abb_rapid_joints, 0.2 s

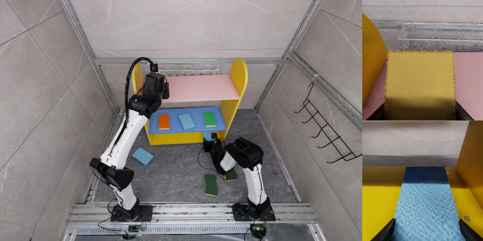R joints 30 126 35 77 24 5, 432 -138 36, 97 8 -22, 9 -100 1, 69. L joints -26 101 123 -46 -27 -12, 466 171 446, 93 5 -36, 6 -100 0, 62. Camera -120 61 888, 64 0 -77, 0 -100 0
T_ROB_R: MoveAbsJ [30.2,126.1,35.1,77.2,24.0,5.0], vmax, fine, tool0;
T_ROB_R: g_MoveTo 68.9;
T_ROB_L: MoveAbsJ [-25.7,100.9,123.2,-46.3,-27.1,-11.6], vmax, fine, tool0;
T_ROB_L: g_MoveTo 62.1;

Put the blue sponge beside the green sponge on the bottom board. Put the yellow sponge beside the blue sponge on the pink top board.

T_ROB_R: g_MoveTo 67.4;
T_ROB_L: MoveAbsJ [-25.6,102.6,122.8,-46.4,-26.2,-12.2], vmax, fine, tool0;
T_ROB_L: g_MoveTo 63.4;
